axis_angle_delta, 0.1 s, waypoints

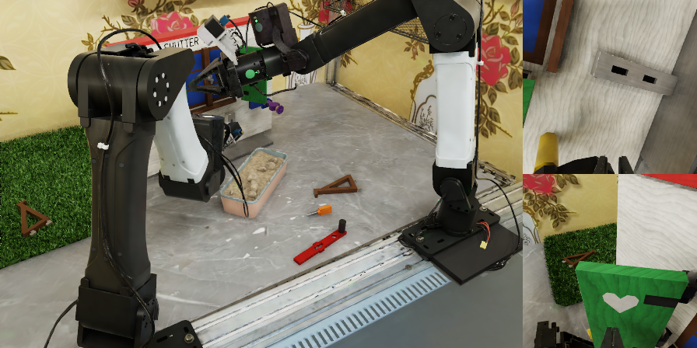R 394 42 227, 34 90 -26, 93 -36 -1, 0. L 398 80 86, 96 -6 -26, -27 -36 -89, 10. Camera -355 291 545, 73 -39 -56, -47 -88 0

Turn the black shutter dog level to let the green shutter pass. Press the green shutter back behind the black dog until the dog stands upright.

right position: 0.0 0.4 0.3; rotation: -0.25 -0.77 0.59 0.4
left position: -0.1 0.4 -0.3; rotation: -0.98 0.08 0.20 3.6; gripper: 0.8
